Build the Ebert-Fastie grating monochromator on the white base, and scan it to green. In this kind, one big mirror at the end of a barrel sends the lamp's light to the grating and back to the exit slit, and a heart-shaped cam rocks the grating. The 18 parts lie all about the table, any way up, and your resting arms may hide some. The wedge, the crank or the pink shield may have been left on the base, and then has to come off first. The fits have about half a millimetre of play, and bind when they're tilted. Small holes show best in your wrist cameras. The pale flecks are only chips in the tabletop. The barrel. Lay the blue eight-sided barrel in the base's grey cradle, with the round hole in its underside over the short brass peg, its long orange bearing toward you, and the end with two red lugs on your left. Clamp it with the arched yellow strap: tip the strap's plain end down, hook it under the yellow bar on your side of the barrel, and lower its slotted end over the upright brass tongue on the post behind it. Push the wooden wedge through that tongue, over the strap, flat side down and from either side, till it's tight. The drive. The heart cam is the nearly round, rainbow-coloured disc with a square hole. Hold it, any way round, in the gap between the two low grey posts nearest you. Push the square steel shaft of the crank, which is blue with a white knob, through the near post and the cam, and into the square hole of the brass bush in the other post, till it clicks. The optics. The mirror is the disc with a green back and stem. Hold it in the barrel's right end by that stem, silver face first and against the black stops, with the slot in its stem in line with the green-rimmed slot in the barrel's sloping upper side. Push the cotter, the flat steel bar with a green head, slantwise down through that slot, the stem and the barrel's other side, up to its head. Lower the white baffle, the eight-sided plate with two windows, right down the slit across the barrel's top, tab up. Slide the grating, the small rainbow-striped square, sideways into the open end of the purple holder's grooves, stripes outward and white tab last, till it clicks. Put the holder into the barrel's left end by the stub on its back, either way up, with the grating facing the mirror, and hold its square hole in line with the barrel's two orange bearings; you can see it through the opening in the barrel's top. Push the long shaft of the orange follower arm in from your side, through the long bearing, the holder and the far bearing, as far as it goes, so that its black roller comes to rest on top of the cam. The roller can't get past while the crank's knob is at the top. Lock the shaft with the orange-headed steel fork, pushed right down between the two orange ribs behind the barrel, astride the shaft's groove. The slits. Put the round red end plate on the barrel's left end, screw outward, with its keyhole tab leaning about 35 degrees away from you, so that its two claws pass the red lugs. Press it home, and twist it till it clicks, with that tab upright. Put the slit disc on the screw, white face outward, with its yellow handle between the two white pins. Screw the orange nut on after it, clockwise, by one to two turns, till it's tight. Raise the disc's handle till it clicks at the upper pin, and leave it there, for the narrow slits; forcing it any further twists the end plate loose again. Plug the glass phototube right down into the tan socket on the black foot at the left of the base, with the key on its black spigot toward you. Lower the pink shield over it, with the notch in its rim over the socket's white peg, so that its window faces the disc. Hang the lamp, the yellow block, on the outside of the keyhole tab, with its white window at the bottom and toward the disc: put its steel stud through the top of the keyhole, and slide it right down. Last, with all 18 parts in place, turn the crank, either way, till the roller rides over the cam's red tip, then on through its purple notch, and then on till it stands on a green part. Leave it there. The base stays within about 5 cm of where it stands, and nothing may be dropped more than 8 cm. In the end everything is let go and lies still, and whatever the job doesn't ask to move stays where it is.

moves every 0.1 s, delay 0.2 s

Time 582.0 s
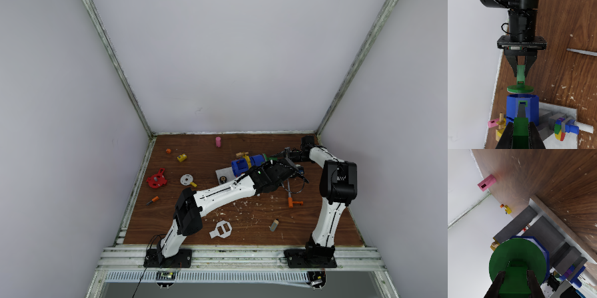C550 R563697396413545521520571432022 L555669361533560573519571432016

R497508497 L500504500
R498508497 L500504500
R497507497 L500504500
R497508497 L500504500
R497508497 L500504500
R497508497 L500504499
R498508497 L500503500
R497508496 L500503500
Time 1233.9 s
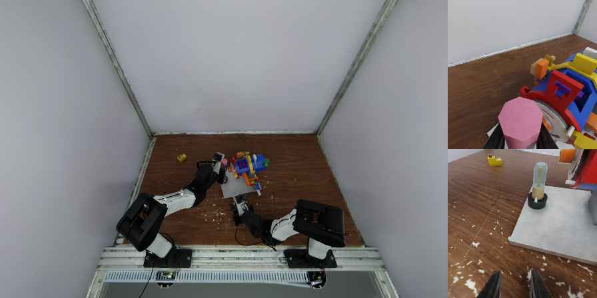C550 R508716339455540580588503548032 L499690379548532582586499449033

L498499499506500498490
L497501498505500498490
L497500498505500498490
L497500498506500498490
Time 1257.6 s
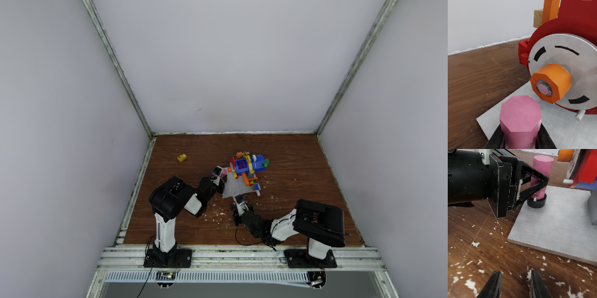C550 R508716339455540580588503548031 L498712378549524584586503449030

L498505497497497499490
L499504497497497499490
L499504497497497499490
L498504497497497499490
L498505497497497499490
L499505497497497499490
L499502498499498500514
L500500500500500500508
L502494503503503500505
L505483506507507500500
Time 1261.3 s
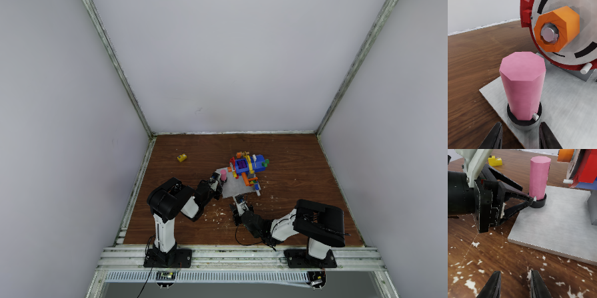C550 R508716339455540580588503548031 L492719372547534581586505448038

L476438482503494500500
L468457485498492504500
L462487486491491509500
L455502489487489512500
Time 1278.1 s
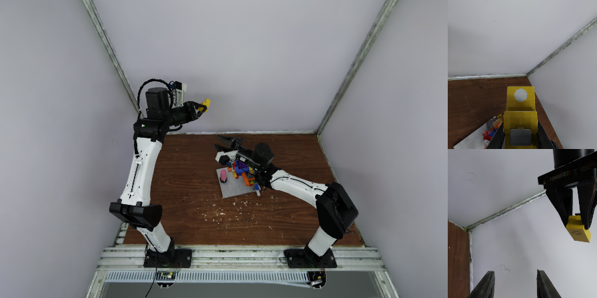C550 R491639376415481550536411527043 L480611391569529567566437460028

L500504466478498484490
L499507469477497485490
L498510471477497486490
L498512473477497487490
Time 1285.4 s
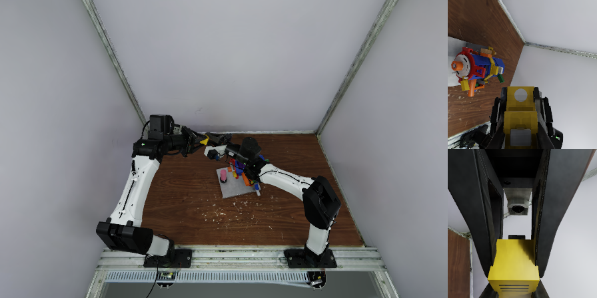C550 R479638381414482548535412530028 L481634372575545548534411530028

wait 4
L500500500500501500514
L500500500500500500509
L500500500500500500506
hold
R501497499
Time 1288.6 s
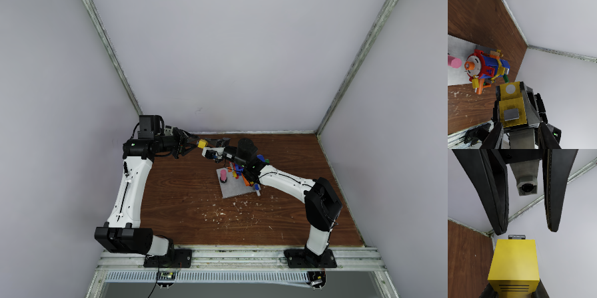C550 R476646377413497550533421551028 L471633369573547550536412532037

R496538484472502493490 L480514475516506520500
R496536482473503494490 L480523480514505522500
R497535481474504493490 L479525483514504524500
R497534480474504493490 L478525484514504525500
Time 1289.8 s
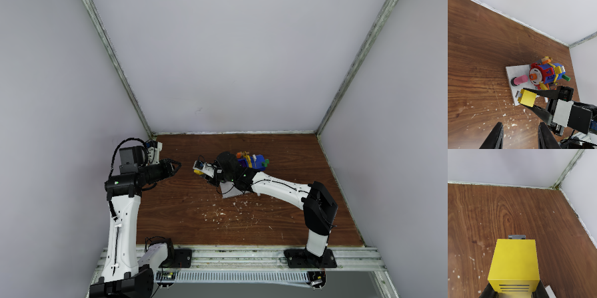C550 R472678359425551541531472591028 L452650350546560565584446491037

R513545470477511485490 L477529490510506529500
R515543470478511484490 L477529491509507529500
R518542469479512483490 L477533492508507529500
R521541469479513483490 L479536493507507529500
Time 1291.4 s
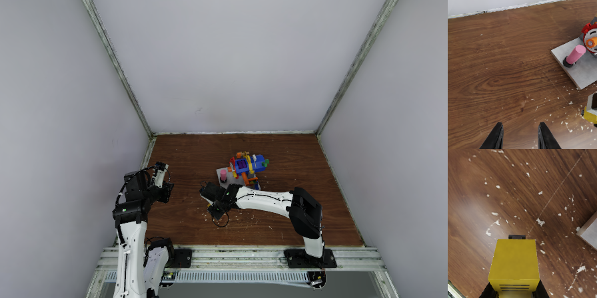C550 R488712328476595520565500576028 L440670342520567572596500473037

R510522495498499494490 L498500501
R509521495498499495490
R510522495498499495490
R511520494498499495490
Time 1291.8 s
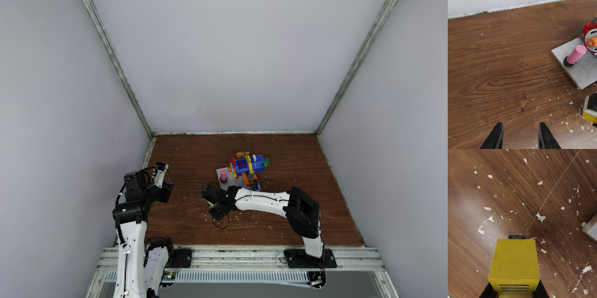C550 R489716328479596519566499575028 L440670342520567572596500473037

R510518495498499495490
R510514495498499495490
R510513495498499495490
R511513494498499494490
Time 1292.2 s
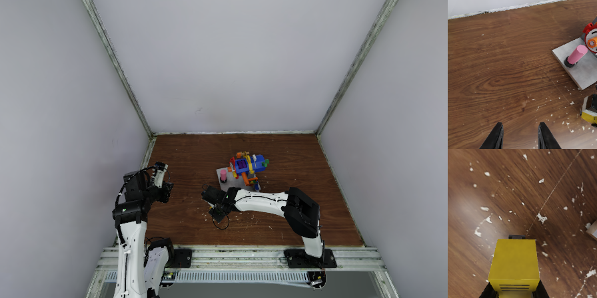C550 R489718328479596520566499575028 L440670342519566572596501474037

R511513494498499494490
R511513494497499494490
R511513494497499494490
R511513494497499494490
R511512494498499495490
R511512494498499495490
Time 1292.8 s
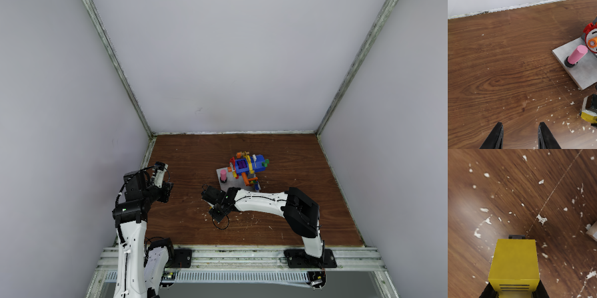C550 R489719328479596520566499575028 L440670342519567572596501474037

R511511494498499495490
R511511494497499495490
R511511494497499495490
R511511494497499495490
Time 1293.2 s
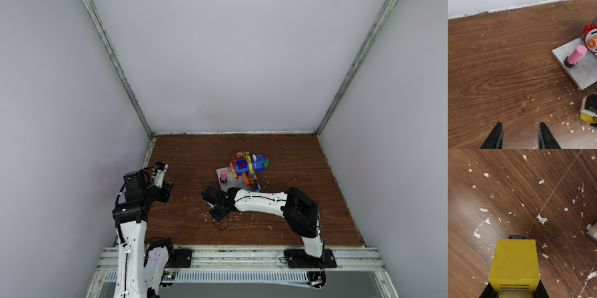C550 R489719328479596520566499575028 L440670342520566572596500473037

R511511494498499495490
R511511494498499495490
R510510494498499495490
R509509495498499495490
R509508495498499495490
R508508495498499495490
R508508495498499496490
R508508495498499496490
R508508495498499496490
R508508495498499496490
R508508495498499496490
R508508495498499496490
R508507495498499496490
R507507496498499496490
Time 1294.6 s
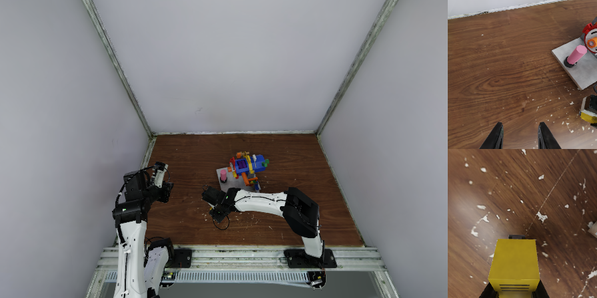C550 R490720328480596519566499575028 L440670342520566572596500473037

R504504497
R502502498
R501501498
hold
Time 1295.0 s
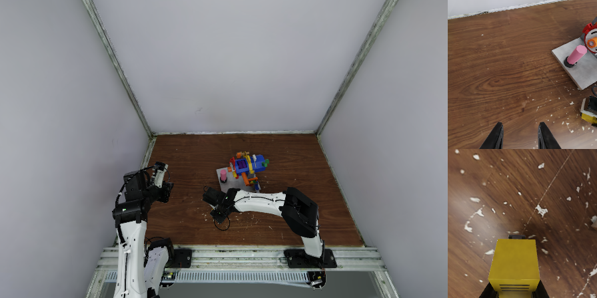C550 R492721327483597518566498575028 L440670342520566572596500473037

hold
R500503499
R500506499501499500490
R500509499
R499511499
R498510500502499501490
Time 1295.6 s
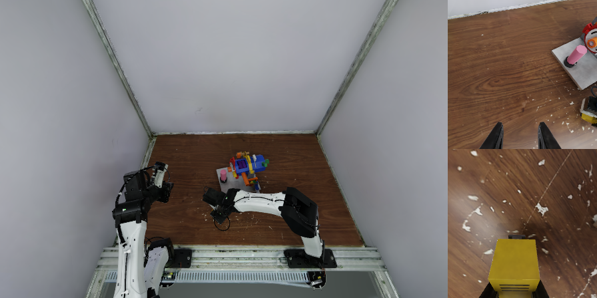C550 R492722327483597518566498575028 L440670342520566572596500473036

R497509502503499502490
R497506502503499502490
R497505503503499502490
R496506503503499502490
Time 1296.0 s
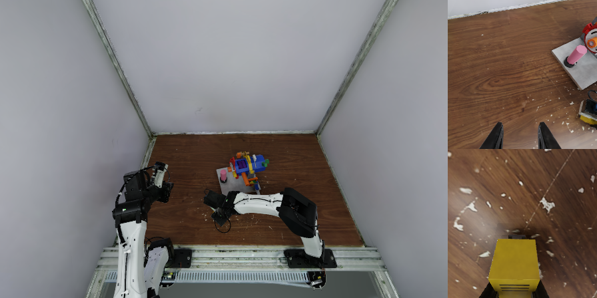C550 R493726326484597518565497576028 L440670342520566572596500473036

R497505503503499501490
R498504502
R498504502
R498504502
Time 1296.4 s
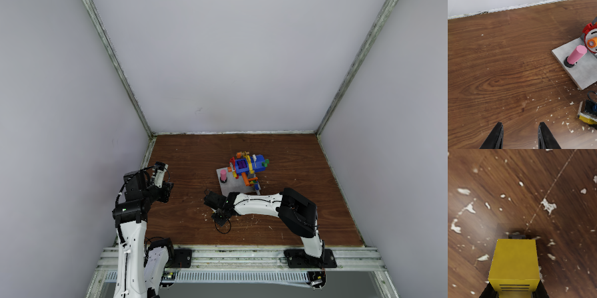C550 R493727326483597519565497576028 L440670342520566572596500473036

R498504502
R498504502
R498504502
R499504502
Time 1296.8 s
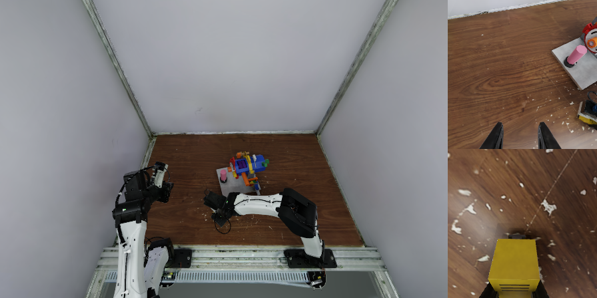C550 R492727326483597519565497576028 L440670342520566572596500473036

R500504501
R501504501
R501504501
R501504501
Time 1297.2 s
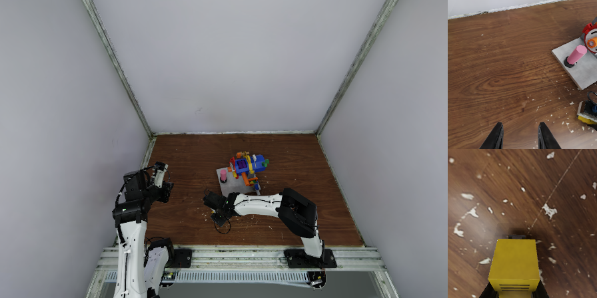C550 R492727326481596520565497576028 L440670342520566572596500473036

R502504500
R502504500
R501502500500500500514
R501499500500500500514
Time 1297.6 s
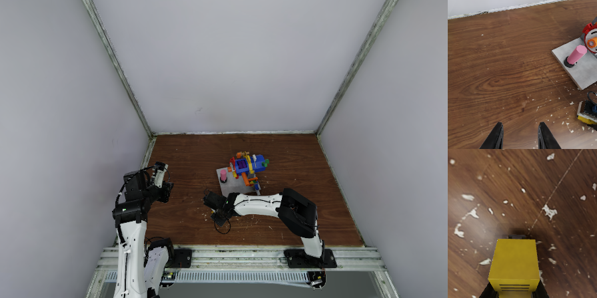C550 R492727326481596520565497576028 L440670342520566572596500473036

R499494499500500501511
R497488499501500503500
R498490499
R498491500501500502500
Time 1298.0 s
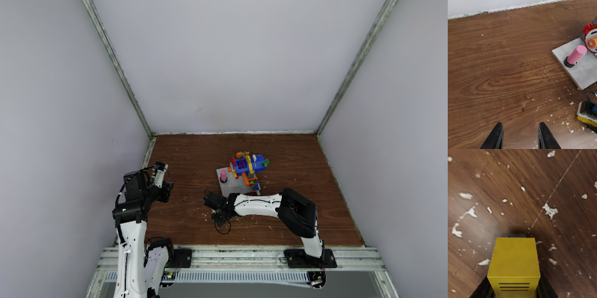C550 R492727326481596520565497576040 L440670342520566572596500473036

R499492500
R500494501500500501500
R501495501
R501496501500500500500
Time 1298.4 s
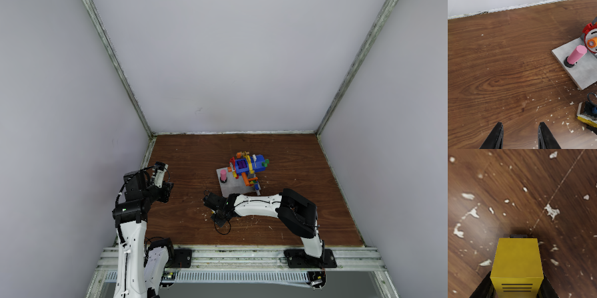C550 R491727326481596521565496576040 L440670342520566572596500473036

R501496501
R501496501
R501496501
R501496501
R501496501
R501496501
R501496501
R501496501
R501496500
R501496500
R501496500
R501496500
R501496500
R503487498 L505497501495497495516
R505477497 L509493502489495489516
R506468495 L514495504484492485509
R503462495 L517499504482490483500
R504455502501502504500 L518507501482489485500
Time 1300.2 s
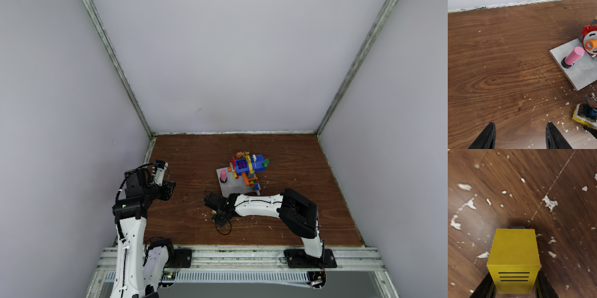C550 R494726325483597520565495576040 L441669343522569569597494475052

R506453508500503504500 L515509499482489487500
R510453513500503504500 L513507499484489489500
R516457518500504504500 L512506499485489490500
R522462523499505505500 L513506498486489491500
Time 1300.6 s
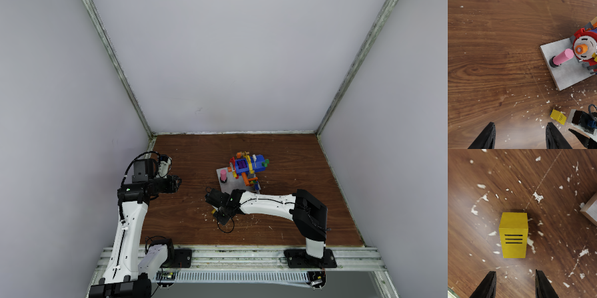C550 R495715325482596521565496576040 L447671346528577557596476485052

R525465523499505505500 L514507498485489492500
R516472517499503505500 L509505497488491494500
R516473515499503506500 L509505497488491495500
R518473516499503506500 L510507497488491495500
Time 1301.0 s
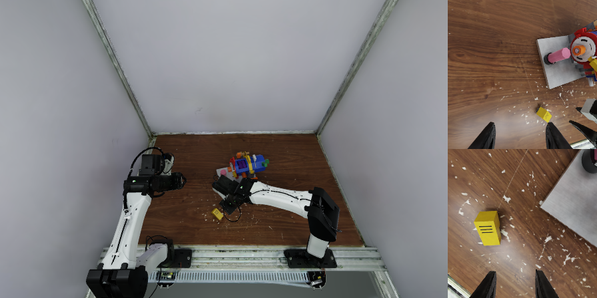C550 R503704333481596523570497571040 L452674347532581549594466497052

R523470519499504507500 L514508497486491495500
R518474516500503507500 L510507497488492497500
R520475515501503507500 L510507496488492497500
R522476514501502507500 L512507495487491497500
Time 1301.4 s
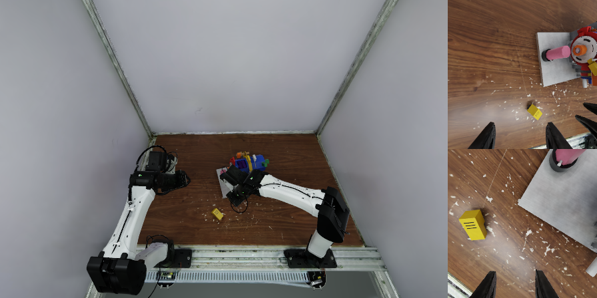C550 R511698339480595523574499567040 L456677347533585541592460507052

R528476515500503507500 L515510495485490497500
R524482512500503506500 L511507495488492498500
R525484509500503506500 L510508494488491499500
R527486507500502506500 L511509493487490499500
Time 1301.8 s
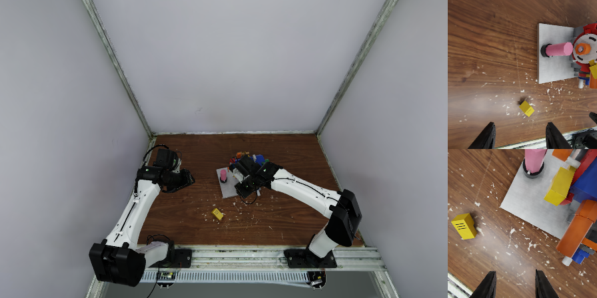C550 R519690345476593526578502562040 L461680348535588533589458518052

R532483508501503506500 L514511492485490499500
R525485508501503506500 L510509493487491500500
R525485506502503506500 L510509492487491501500
R527486504502503506500 L511510491486490501500
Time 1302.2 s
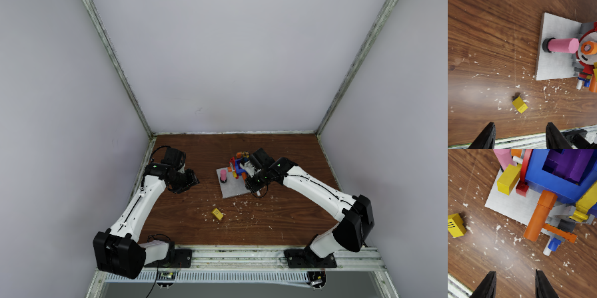C550 R529686349475592529582504558040 L465683347535590525586458529052

R533485505502503506500 L514513489484489501500
R526486505502503506500 L509510490487491502500
R525486502503502506500 L509510489487491503500
R527488500503502506500 L510510488487490503500
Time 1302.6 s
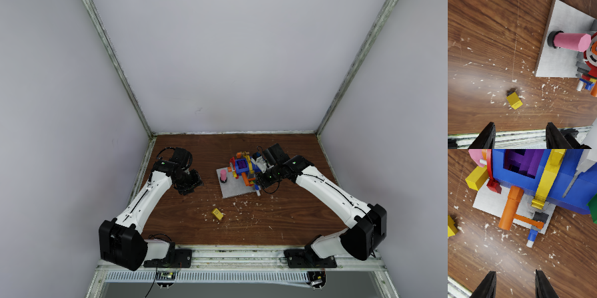C550 R540681352474590533585506552040 L470687346535592517583461540052

R534487499504504507500 L513513486485490503500
R526487501504503506500 L508511487487491504500
R525488498505503506500 L508511487487490505500
R526489497505503505500 L509511485486490505500
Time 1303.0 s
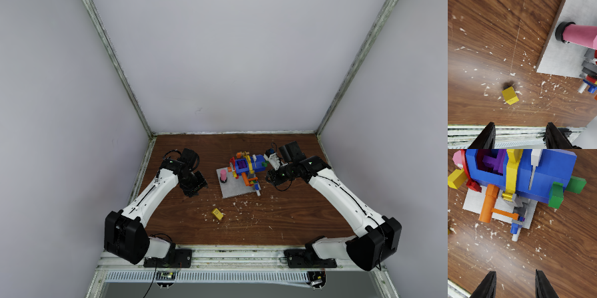C550 R552677353473588539588507546040 L475690344534594509580466549052

R533489495506504506500 L511513483485490506500
R525489497506503505500 L506511485487491505500
R524490494507502505500 L506511485487491506500
R525492492507503504500 L507512483487490507500
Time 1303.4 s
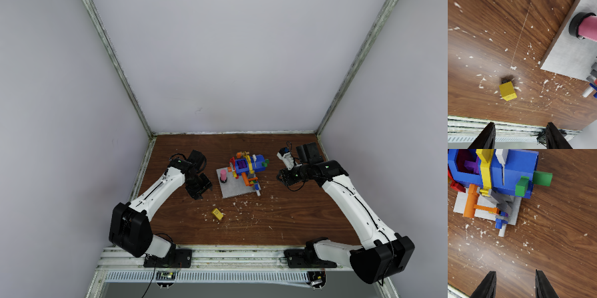C550 R563674352474585545592507539040 L480694342532595501577474559052

R532491490509505504500 L510515479485490508500
R524491493508503504500 L506512482487491507500
R522492491509503503500 L504514481487491508500
R523494489509503502500 L504516479487490509500
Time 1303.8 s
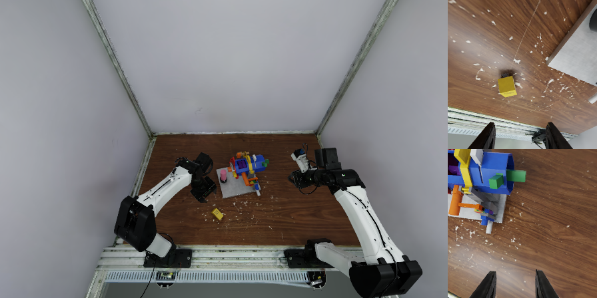C550 R574671349477581553595506532040 L484698339529596494573482566052

R525495488510504502500 L505519477486491510500
R521493490510504502500 L503518478488492509500
R514497493510502501500 L499518482490493508500
R510500495508501501500 L496517485493495507500
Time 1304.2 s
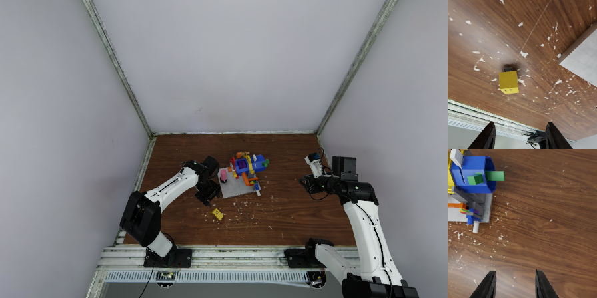C550 R585670345482577561597504523040 L488702336525596487568492572052

R509501497508501500500 L495516487495497506500
R508498501509501500500 L495515488495498505500
R505497502508500500500 L495513489496499505500
R505496504508500501500 L495512489496500505500
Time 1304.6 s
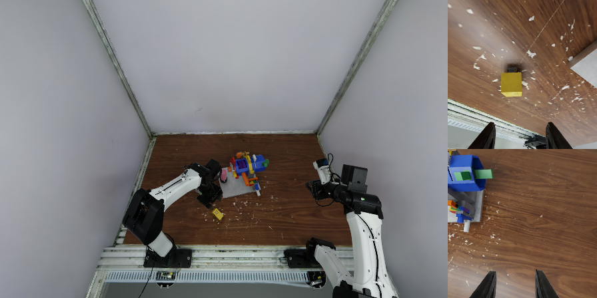C550 R590671341487574566598502518040 L489706334524596485565495576052

R505495504508500500500 L495511488496500505500
R505497504507500501500 L495512488495500505500
R504496503508499500500 L494512488495500506500
R502494505507499500500 L494510489495500506500
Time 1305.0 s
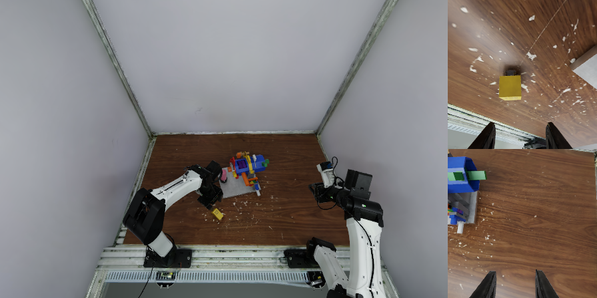C550 R593671339490571569599500514040 L489708334525596486565495576052

R499494506506498501500 L493508488495500506500
R497494507505497501500 L492506488496500505500
R498494507505497501500 L492506488496500505500
R497494507505497501500 L492505488496500505500
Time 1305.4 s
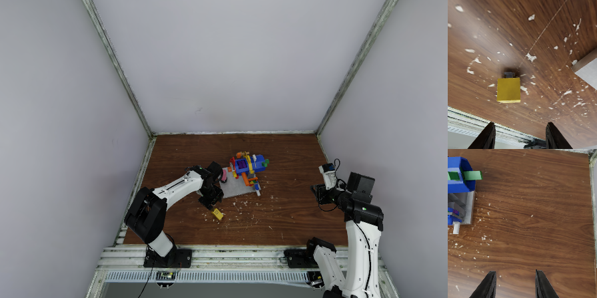C550 R594672338492570571599499513040 L490710334524596485565495576052

R498494507505498501500 L492504489496500505500
R498494507505498501500 L492503489496500505500
R498494507505498501500 L492503489496500506500
R498495507505498501500 L492503488496500506500
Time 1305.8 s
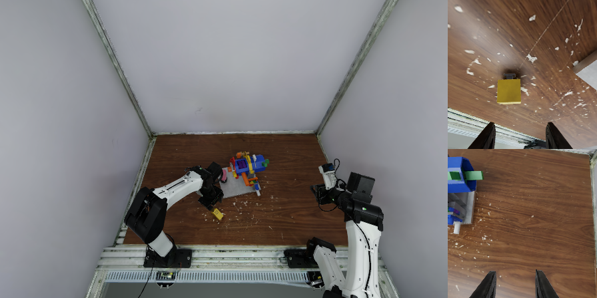C550 R594672338491570571599498514040 L490710333524596485565495576052

R498495507505498501500 L492503488495500505500
R498495507505498501500 L492503489495500505500
R498494507505498501500 L492503489495500505500
R498494507505498501500 L492503489496500505500
R498495506504498501500 L492503489496500505500
R498496505503499501500 L492503489496500506500
R498496504503499501500 L492503489496500506500
R498496504503499501500 L492503489496500505500
